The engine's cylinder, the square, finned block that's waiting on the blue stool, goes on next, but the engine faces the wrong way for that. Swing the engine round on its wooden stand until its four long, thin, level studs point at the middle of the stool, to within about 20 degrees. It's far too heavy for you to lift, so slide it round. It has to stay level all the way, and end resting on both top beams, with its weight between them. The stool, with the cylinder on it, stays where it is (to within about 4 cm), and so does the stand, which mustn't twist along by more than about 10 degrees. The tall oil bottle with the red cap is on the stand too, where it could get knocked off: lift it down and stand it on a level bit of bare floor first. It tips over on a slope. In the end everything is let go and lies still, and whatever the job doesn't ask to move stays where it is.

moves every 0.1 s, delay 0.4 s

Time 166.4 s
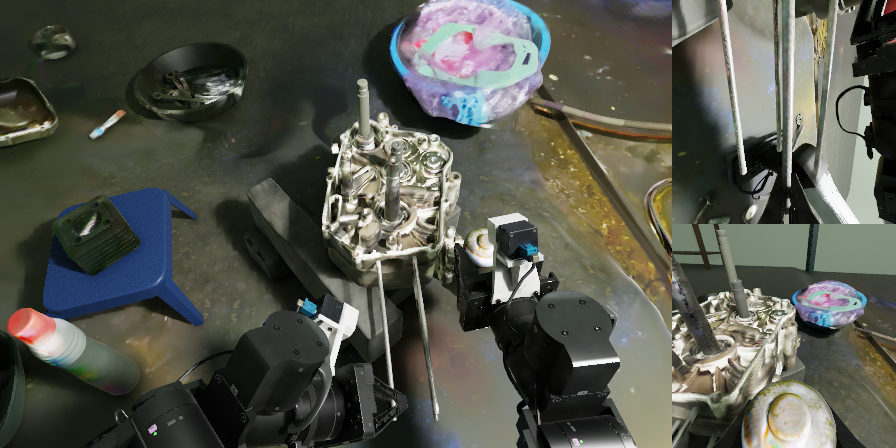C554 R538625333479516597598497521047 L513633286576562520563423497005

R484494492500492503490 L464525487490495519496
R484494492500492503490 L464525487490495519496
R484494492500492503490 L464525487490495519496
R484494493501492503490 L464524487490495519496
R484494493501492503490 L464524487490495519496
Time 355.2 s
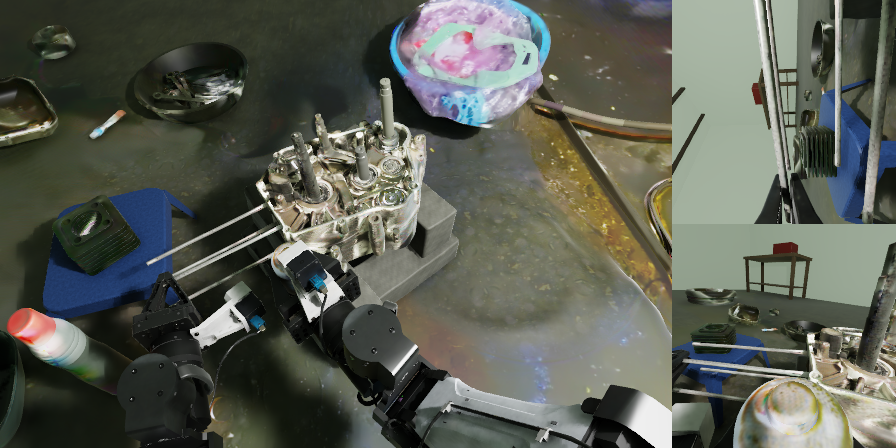C554 R476627333437495577577490563045 L434632328468498595495600500008

R500500500500500500490 L500500500500500500500
hold
hold
hold
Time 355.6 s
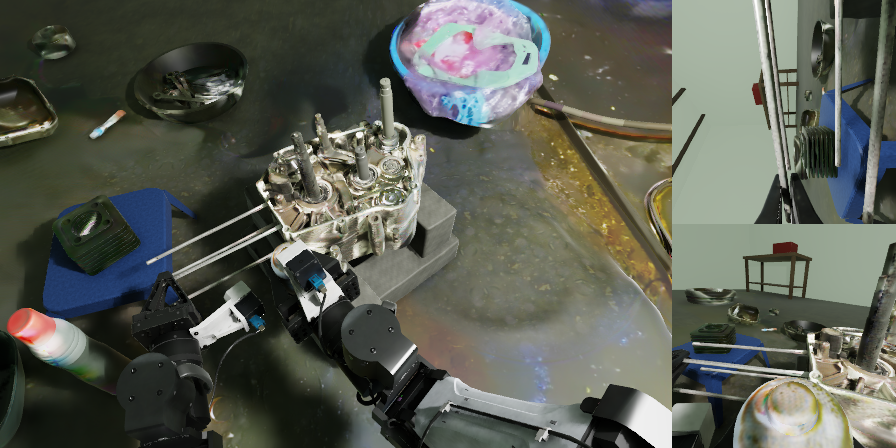C554 R476627333437495577577490562045 L434632329468498595494600500008

R499501502 L500498500
R498501504 L500497500502500499500
R496500505499501499490 L499495501503500498500
R495500507 L499494501503501498500
R494500508 L499493502504501497500
R492500510 L499491502505501497500
R491500512498502499490 L498490503505502496500
R489500513498502499490 L498489504506502495500
R489500514498502499490 L497489505506502495500
R500500500500500500490 L500500500500500500500
L500500500500500500500
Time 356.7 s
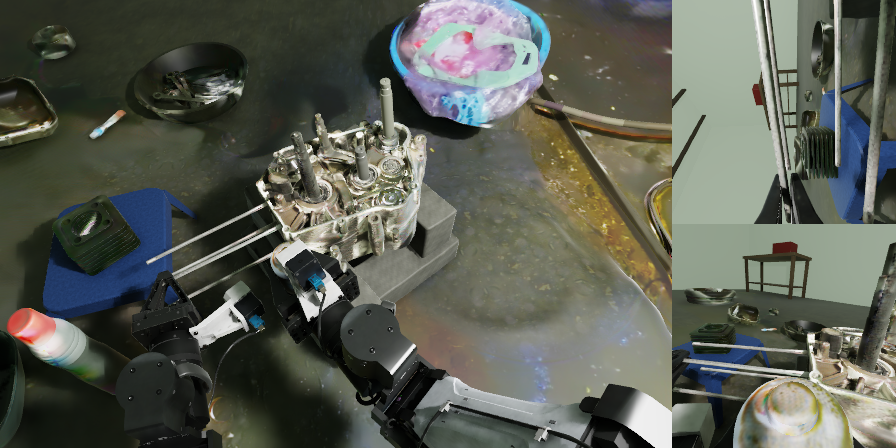C554 R475627333437495578578490562045 L434632329468498595494600500008

R504501496
R504501497 L498501499
R503501497 L500501499
R503501497
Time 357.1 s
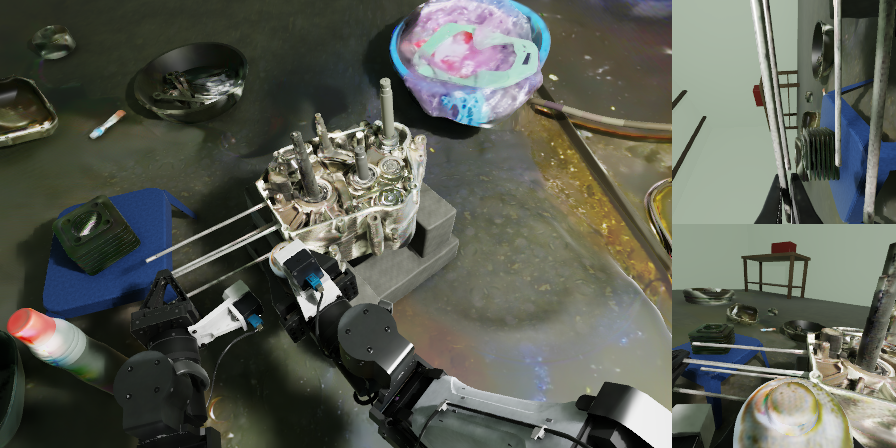C554 R475627333438495578578490562045 L433632329469498595493600500008

R503501497
R502501498 L499500499500500498490
R502501499 L499499500
R502501500500501499490 L499497500501500497493
R502501501 L499496501502500497493
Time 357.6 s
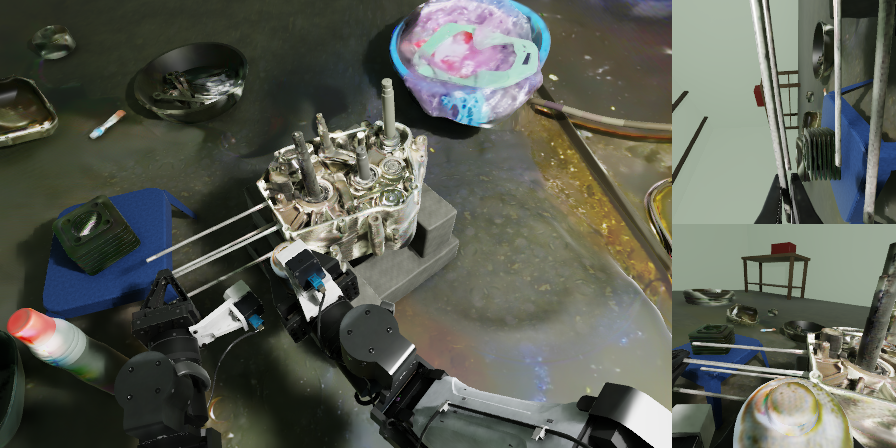C554 R476627333438495578578491562045 L434632329469497595492600500008

R501501502 L499495501502500496493
R501501502 L499494501503500496493
R501501503499502499490 L499493502503500495493
R501501504 L499491502504501495493
R500501505 L498490503504501494493
R500501506499503500490 L498489503505501494493
R500501506499503500490 L498489503505501494493
R501500506499503500490 L499488504505501494493
R501500506499503500490 L499488504505501494493
R501500506500503500490 L499488504505501494493
R501500506500503500490 L499488504505501495493
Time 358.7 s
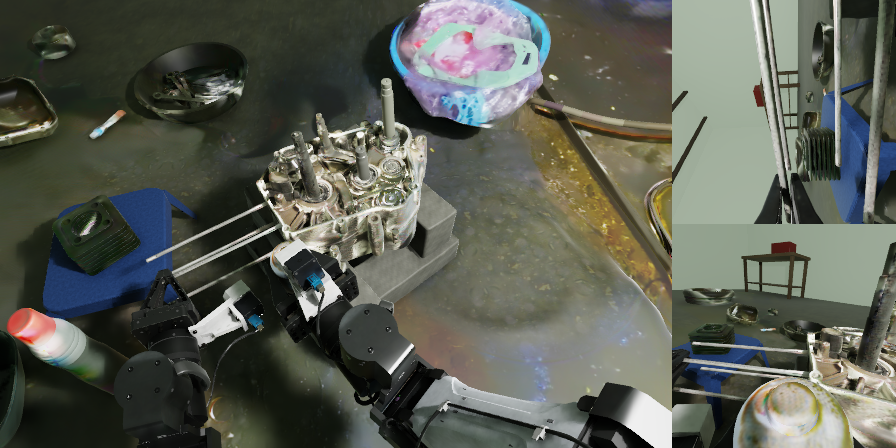C554 R475627333438495578578490562045 L433632329469498595493600500008

R500500500500500500490 L500500500500500500493
hold
L502500495
L502500495
